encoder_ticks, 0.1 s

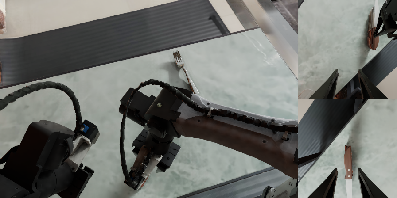R joints 41 101 75 -64 -21 -90, 200 -58 96, -24 26 -94, 75 66 -1, 48. L joints -43 79 68 -58 1 5, 223 100 169, 25 -26 -93, -74 -67 -1, 48. Camera 91 -22 701, 43 -13 -89, -29 -96 0
2513,3201,2902,1318,1814,1023,48,1564,2942,2818,1387,2064,2102,48

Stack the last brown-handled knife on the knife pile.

2393,3089,2931,1186,1803,1025,48,1564,2942,2818,1387,2064,2102,48
